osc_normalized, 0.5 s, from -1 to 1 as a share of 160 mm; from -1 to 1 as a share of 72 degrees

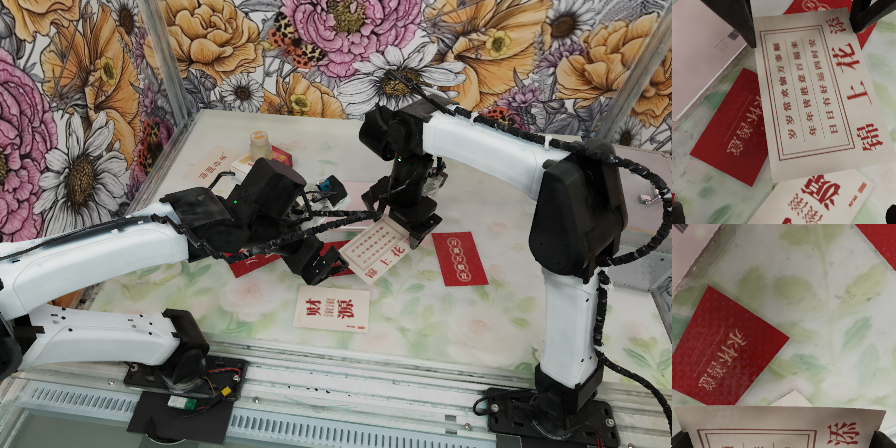R 267 -35 127, -2 5 -100, -64 -77 -3, 90. L 187 87 163, 45 -54 -71, -76 -65 2, 94. Camera -246 20 723, 65 7 -76, 11 -99 0

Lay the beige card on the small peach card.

[0.111, 0.045, -0.001, -0.006, 0.001, -0.026, -0.75, 0.054, -0.059, -0.075, 0.002, 0.000, -0.001, -1.00]
